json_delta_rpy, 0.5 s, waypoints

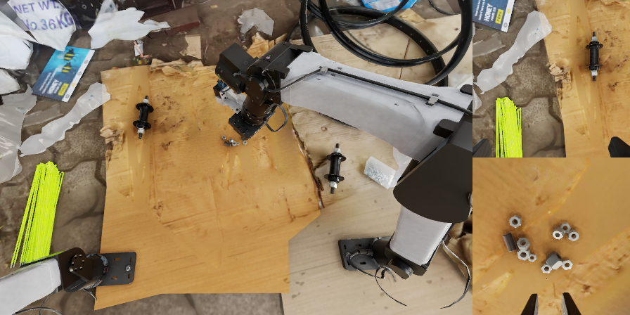R 333 -35 73, 12 12 -99, 69 -72 -1, 21. L 276 409 307, 49 2 -87, 1 -100 -1, 95. Camera 76 7 547, 35 -2 -94, -5 -100 1

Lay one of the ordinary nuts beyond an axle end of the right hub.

{"right": {"position": {"x": -3.8, "y": 1.4, "z": -10.0}, "rotation": {"roll": -1.0, "pitch": 0.7, "yaw": 0.6}}}
